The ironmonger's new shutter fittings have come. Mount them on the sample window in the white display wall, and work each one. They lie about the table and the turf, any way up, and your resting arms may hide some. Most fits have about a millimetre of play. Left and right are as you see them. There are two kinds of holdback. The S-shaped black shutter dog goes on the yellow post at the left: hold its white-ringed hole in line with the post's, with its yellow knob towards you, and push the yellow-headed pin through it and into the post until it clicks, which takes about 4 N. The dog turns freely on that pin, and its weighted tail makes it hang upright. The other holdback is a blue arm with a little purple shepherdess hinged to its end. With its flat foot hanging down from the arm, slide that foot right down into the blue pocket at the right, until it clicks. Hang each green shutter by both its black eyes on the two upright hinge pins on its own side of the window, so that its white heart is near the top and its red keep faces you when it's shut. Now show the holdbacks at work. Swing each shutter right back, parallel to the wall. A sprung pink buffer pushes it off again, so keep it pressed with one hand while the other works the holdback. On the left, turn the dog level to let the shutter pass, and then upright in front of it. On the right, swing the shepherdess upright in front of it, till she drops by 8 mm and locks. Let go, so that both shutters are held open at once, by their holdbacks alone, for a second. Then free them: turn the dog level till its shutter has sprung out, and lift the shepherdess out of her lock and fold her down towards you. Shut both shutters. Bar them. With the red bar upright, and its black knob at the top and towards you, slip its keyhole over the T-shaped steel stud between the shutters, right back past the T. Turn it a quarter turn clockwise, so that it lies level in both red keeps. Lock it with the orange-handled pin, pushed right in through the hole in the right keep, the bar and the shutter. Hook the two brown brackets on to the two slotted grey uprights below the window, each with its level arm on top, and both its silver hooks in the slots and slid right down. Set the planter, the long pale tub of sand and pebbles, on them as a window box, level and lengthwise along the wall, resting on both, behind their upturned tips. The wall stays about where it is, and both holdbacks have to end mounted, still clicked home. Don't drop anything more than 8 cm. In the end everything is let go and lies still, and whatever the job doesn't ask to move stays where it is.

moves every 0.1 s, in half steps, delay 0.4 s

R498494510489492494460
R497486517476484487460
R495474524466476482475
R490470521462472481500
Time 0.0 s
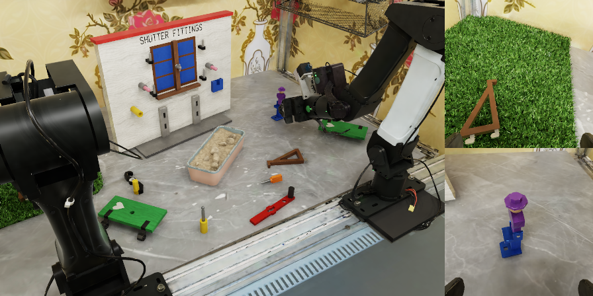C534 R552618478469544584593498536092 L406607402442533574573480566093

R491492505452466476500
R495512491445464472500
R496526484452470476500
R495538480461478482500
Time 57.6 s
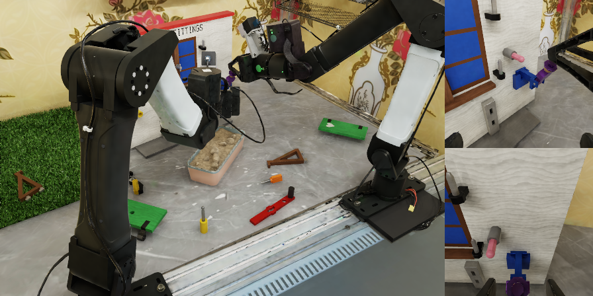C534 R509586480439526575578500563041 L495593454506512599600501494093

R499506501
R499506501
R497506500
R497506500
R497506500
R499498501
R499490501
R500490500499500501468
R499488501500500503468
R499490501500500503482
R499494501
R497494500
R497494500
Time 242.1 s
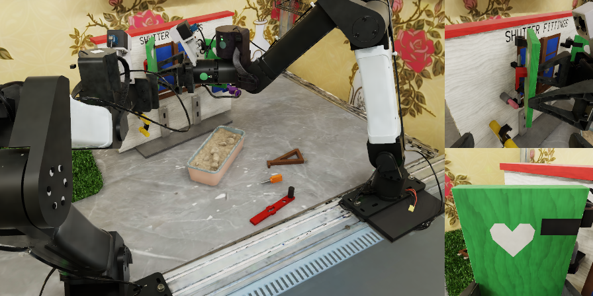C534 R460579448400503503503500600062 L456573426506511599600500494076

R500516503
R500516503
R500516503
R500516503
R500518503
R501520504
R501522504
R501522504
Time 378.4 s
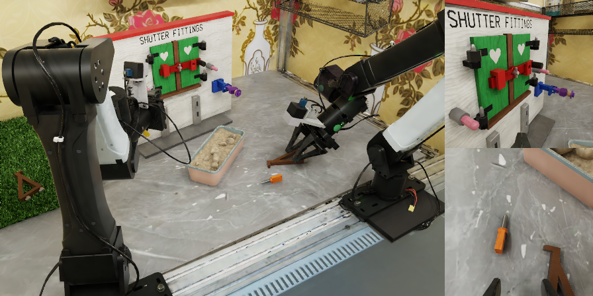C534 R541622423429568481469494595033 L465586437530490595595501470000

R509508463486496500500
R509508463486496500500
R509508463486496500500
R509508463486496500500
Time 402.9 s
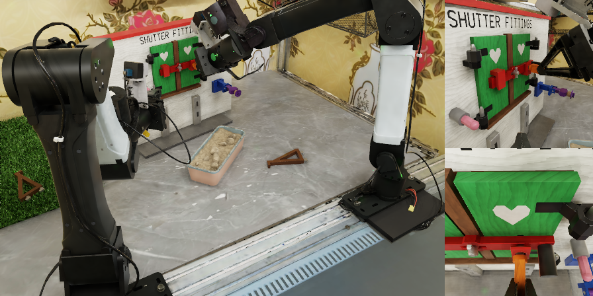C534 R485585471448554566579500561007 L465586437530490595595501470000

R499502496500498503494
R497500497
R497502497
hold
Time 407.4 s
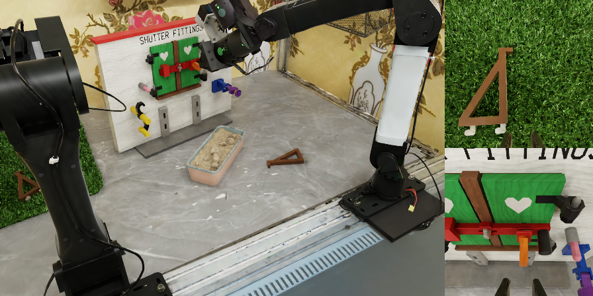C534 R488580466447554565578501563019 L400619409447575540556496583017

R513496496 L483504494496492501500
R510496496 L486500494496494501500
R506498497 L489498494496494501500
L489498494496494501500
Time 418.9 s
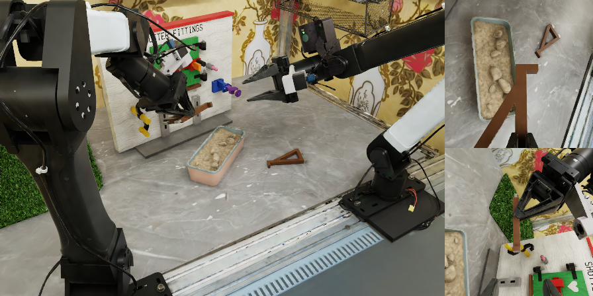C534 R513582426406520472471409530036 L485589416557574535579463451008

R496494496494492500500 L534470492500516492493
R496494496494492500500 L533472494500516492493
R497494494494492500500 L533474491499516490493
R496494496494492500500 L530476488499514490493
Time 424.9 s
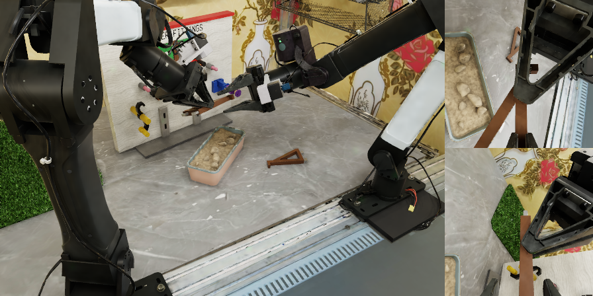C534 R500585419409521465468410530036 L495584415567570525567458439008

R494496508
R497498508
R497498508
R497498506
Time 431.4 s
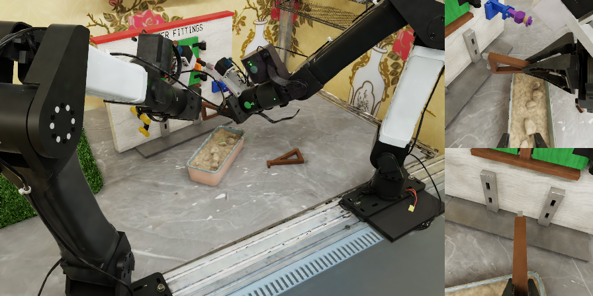C534 R499606453437553556564494577011 L486594431533552579594491467020

R491496531508512512490 L468502533527466502500
R491488531508510512490 L471498519518474499500
R491486531510510510490 L474500508511480497500
R492490530508508509490 L477510502504484499500
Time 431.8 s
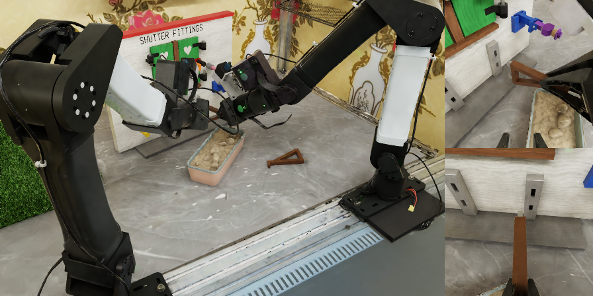C534 R498613457444556561574499568011 L485600439516541590598499482020

R494494528508508509490 L480520500500488500500
R494494528508508509490 L482524498499488501500
R492494527508508509490 L482524498499488501500
R492492524508506506490 L482524498499488501500
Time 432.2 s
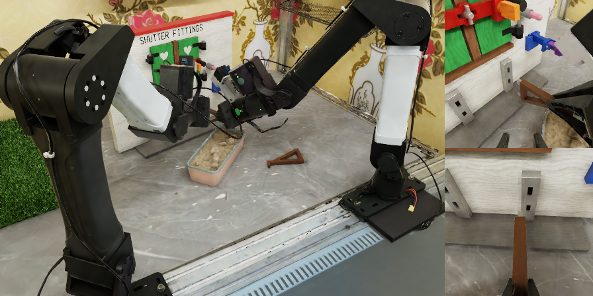C534 R497615459444555563575500566011 L484597442511533594599500488020

R495486521510506507490 L483526497499490501500
R497482520510506507490 L483526497499490501500
R498482518508506506490 L483528497497490500500
R500484517508506506490 L483528497496490501500
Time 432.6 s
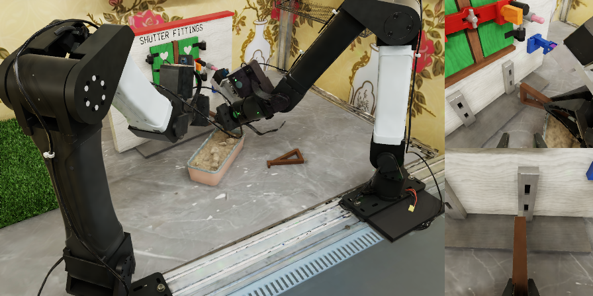C534 R496618461445555563576501565011 L484596442510532594599500489020

R501486518507506504490 L485528495496490501500
R502486517507506504490 L483528497496490501500
R501486516507506504490 L483528497496490501500
R501486516507506504490 L483528497496490501500
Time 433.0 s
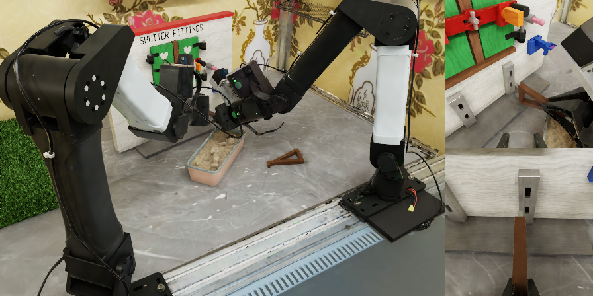C534 R496617461445553564576501565011 L484596442510532594599500489020

R501486516507506504490 L485528495496490501500
R501486516507506504490 L483528497496490501500
R501486516507506504490 L486526497496492501500
R500486514507504504490 L489524497497492500500
R500490511506504503490 L489524497497492500500
R500494506 L489522497497492500500
L490522498499494501500
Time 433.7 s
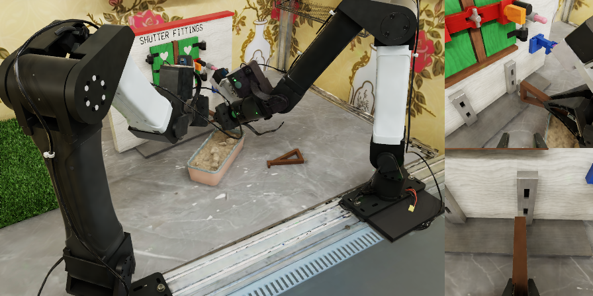C534 R496617461445553565576501564011 L483597442509532594600500490020

L490522498499494501500
L490522498499494501500
L490522498497494503500
L490520498497494503500
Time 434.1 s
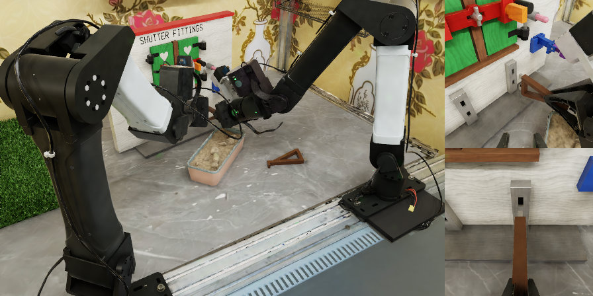C534 R496615463445551567578501563011 L483597442509532594600500491020

L490520498497494503500
L490520498496494501500
L490520498497494500500
L490520498496494501500
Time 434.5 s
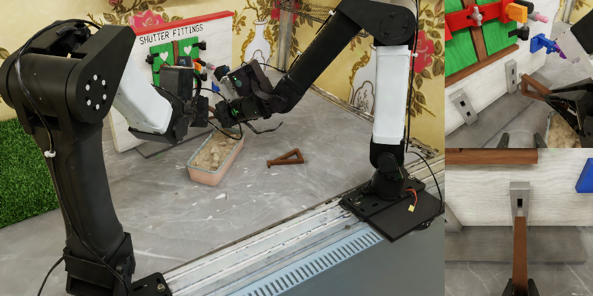C534 R496615463445550567578501563011 L483597442509532594600499491020

L490520498497494503500
L490520498497494503500
R497504503 L489520497497494503500
R493506507 L490520498496494501500
R490508510 L490520498497494500500
R488504511 L490520498497494500500
R493498510 L490520498497494503500
R496494507 L490520498497494503500
R497494503 L490520498497494503500
R497494503 L490520498496494501500
R497494503 L490520498496494501500
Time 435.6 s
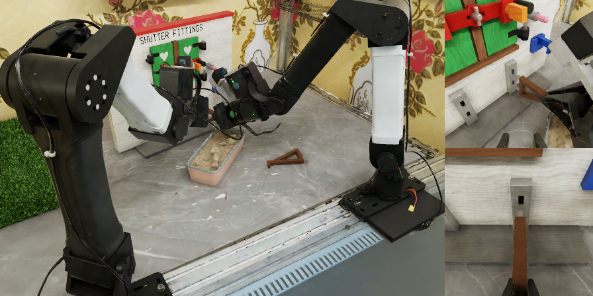C534 R495617464446551567578500563011 L483597442509532594600499491020

R497494503 L492518497497494500500
R497494503 L492518497
R497494503 L492518497
R497494503 L493516498
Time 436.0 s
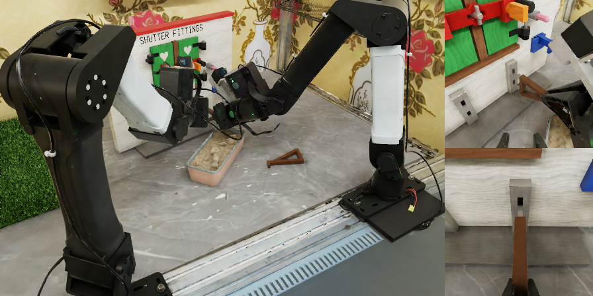C534 R495617464446551567578500563011 L483597442508532594600500491020

R497496500 L493514498
L493514498
L493514498
L494514497
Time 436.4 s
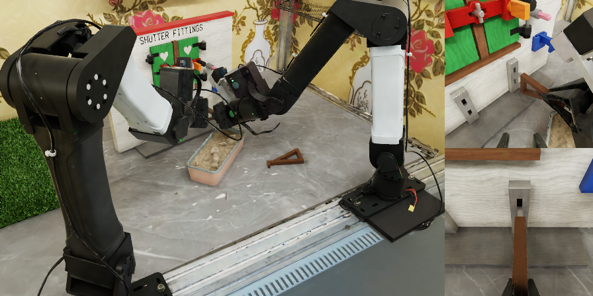C534 R495617465446550568578500562011 L483598442508533594600500492020

L493514498
L493514498
L494514497
L494514497
L494514497
L494514497
R496498504 L494514497
R493498510 L496512498
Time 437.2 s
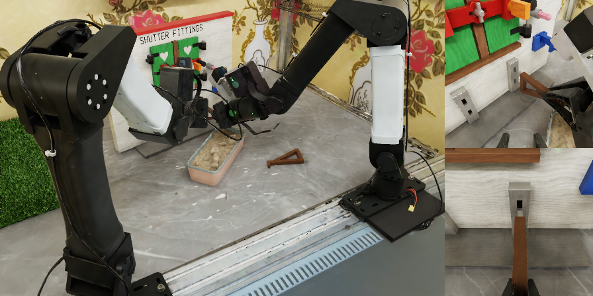C534 R495617465446550567578500563011 L482598442508533594600500492020

R490498512 L497506500
R494504511
R500512506
R504518502497498494490
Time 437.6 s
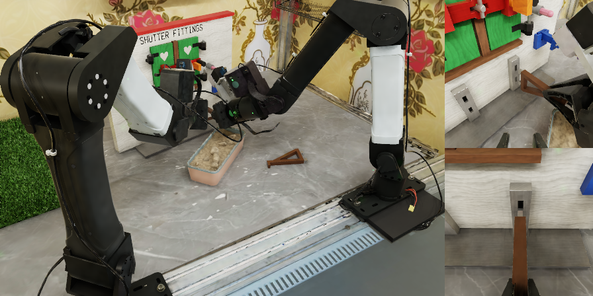C534 R494616465445550567578501563011 L482599442507533594600500493020

R504518502497500494490
R504516502
R504516502
R504516502
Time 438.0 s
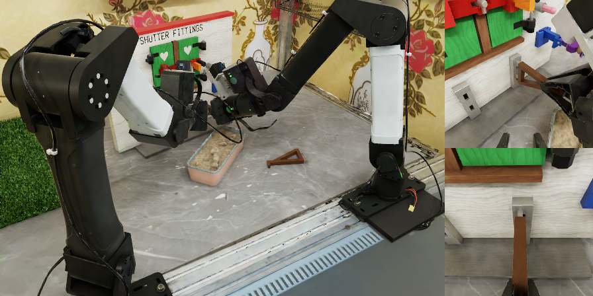C534 R493614466444548567578502563011 L482600442506534594600500494020

R504516502
R504516502
R504514502
R504512502
R504512502
R506512500
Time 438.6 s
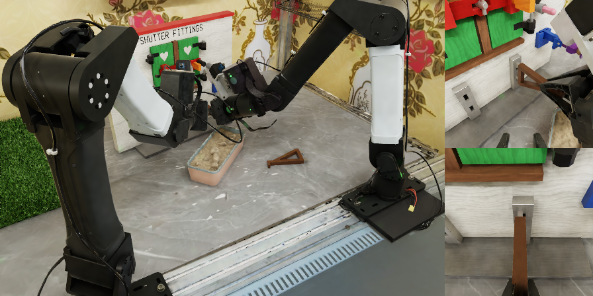C534 R493615466444549567578502563011 L482599442506533594600500494020

R506508500
R504506499
R503506500
R503504500
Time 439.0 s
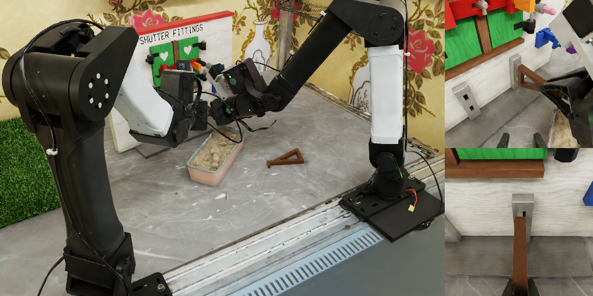C534 R493615466445550567578501563011 L482599442506533594600500494020

R504506499
R503504500
R503504500
R503504500
R503504500
R503504500
R503504500
R503504500
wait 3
R500502506
R497502511
R497502508
R496498504
hold
hold
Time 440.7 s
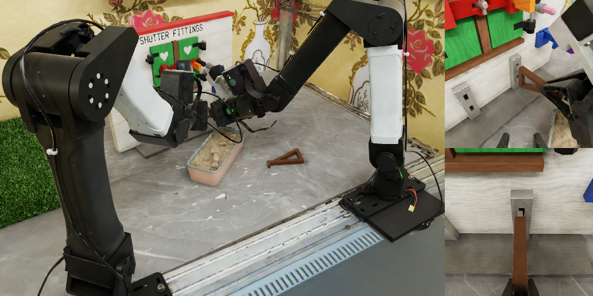C534 R493616467445550567578501563011 L482599442506533594600500494020

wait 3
R496498504
R493500507
R491500511
R490500510
R494500506
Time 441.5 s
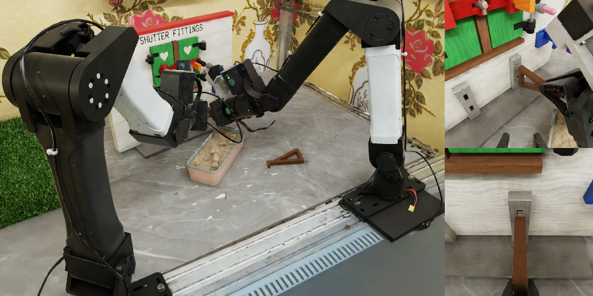C534 R492616468446550567578501563011 L482599442506533594600500494020

R496500504
R496500504
R496500504
R496508504
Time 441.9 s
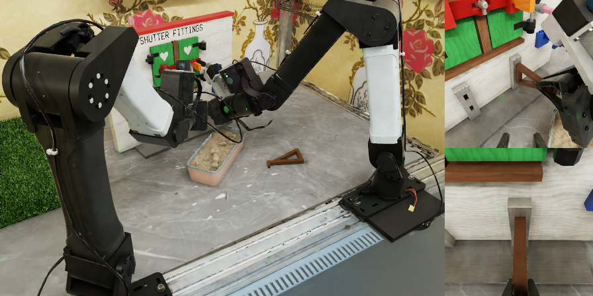C534 R492616469446551567578500563011 L482599442506533594600500494020

R497516503
R497516503
R496514501
R497518500
R497520500
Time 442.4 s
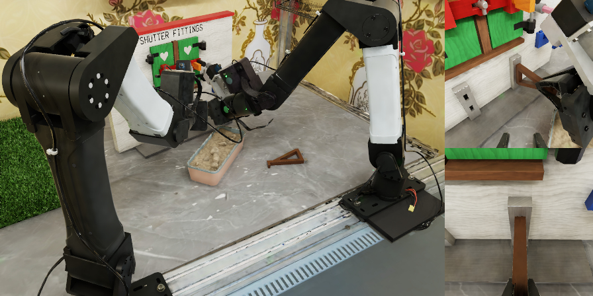C534 R492617469446551567578500563011 L482599442506533594600500494020

R497520500
R497516500
R499508499
R497498497
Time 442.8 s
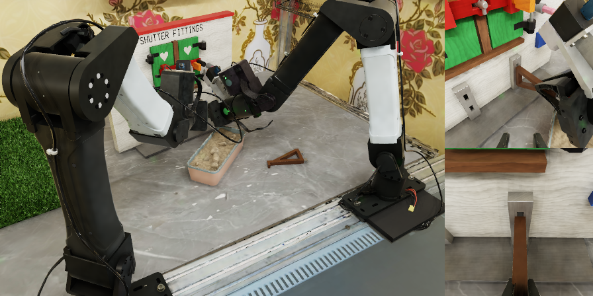C534 R491618469446551567578500563011 L482599442506533594600500494020

hold
hold
hold
hold
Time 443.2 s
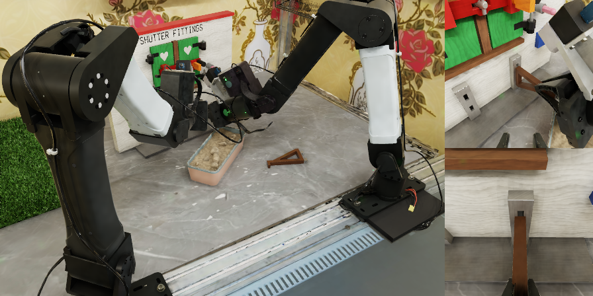C534 R491618469446551567578500562011 L482599442506533594600500494020

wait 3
R499500499500498500514
R500500500500500500513
R500500500500500500511
hold
R516486479
R529472458
R547460442
R555450433500500500500
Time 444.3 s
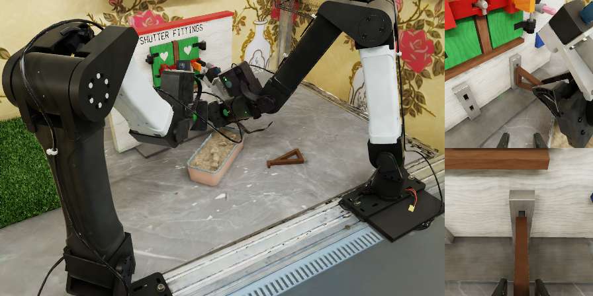C534 R491618469446551567578500563023 L482599442506533594600500494020

R568460441497494494500
R583480445495488486500
R569502462495490483500
R567520461493478479500
R572532465492468474500
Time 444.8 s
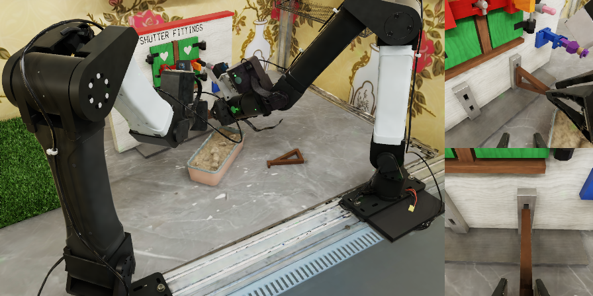C534 R496611461443549566576501565023 L482599442506533594600500494020

R587538458489460469494
R585530452491454470494
R579530444488448470500
R579540438487444469500
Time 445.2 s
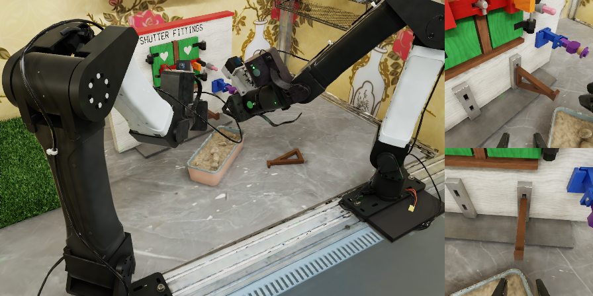C534 R505608456441552561572500570023 L482599442506533594600500494020

R581546434485444467500
R581548428484442466500
R582548424484440466500
R584546423482440467500
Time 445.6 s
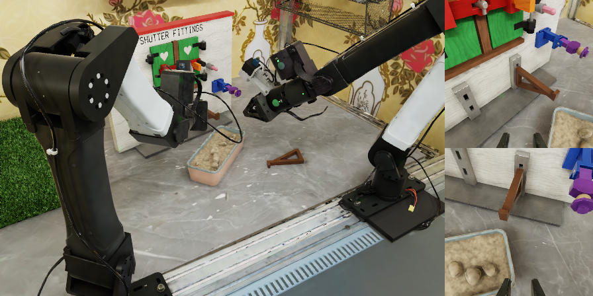C534 R518608453438560550559494581017 L482599442506533594600500494020

R585542421481440468500
R578532423482442473500
R553518433486452480500
R541512439488456487500
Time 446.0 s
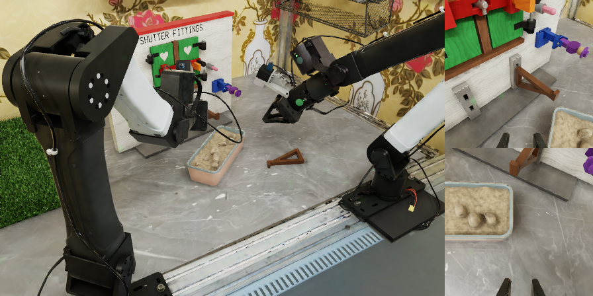C534 R530612449438571533539491592017 L482599442506533594600500494020

R537512443488462490500
R538512450488468490500
R531512451488472490500
R525510454487476493500
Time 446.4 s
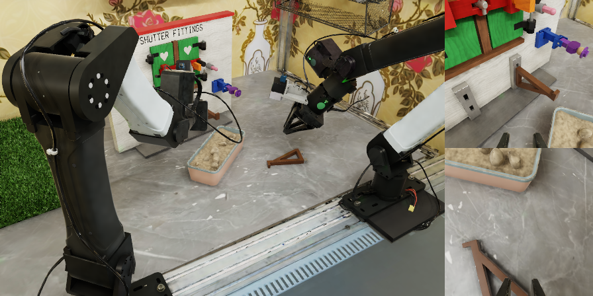C534 R541616443443581516518493598017 L482599442506533594600500494020

R524510458487480495500
R518512464487482495500
R514514465489480494500
R511514468490478496500
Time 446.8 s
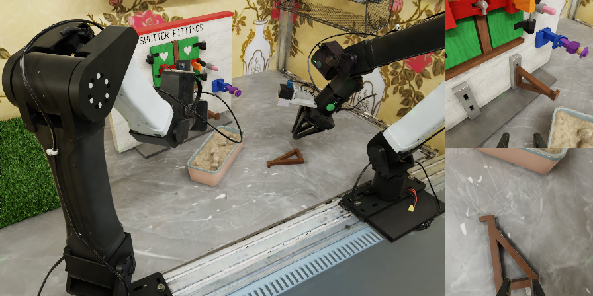C534 R546618439446584507505495600017 L482599442506533594600500494020

R511512471492480497500
R508506473492486500500
R503502475492490500500
R502500476490494501500
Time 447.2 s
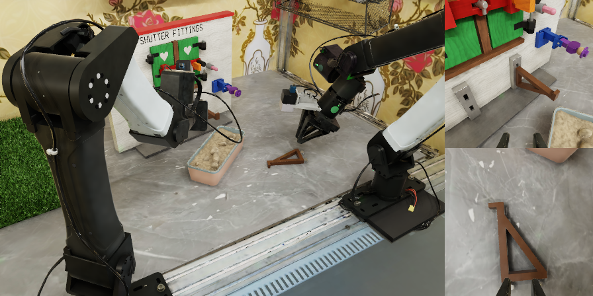C534 R548620437448586502498496600017 L482599442506533594600500494020

R502500476490496501500
R502500476490496501500
R502498476490496501500
R502498476490496501500
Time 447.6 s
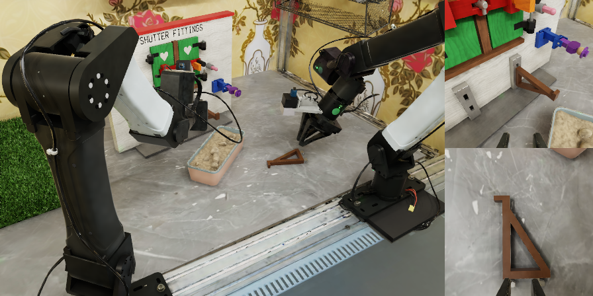C534 R549621437450586500492495600017 L482599442506533594600500494020

R502498476490496501500
R502498476490496501500
R502498476490498501500
R502498476490498501500
R502498476490498501500
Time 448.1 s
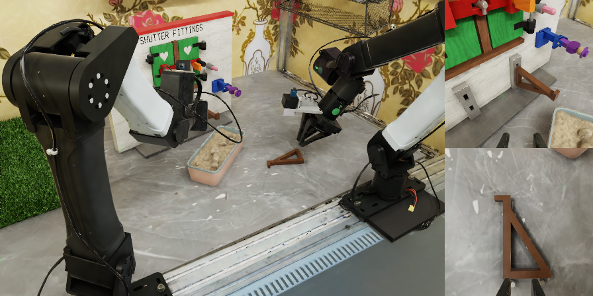C534 R549621437450586500492495600017 L482599442506533594600500494020

R502498476490498501500
R495510474489496500500
R489520474489496500500
R486528474489496500500
R489526477490498501500
R492526477492500500500
R493526479492500500500
R494528476492500500500
R495530477490500498500
R496528479492500500500
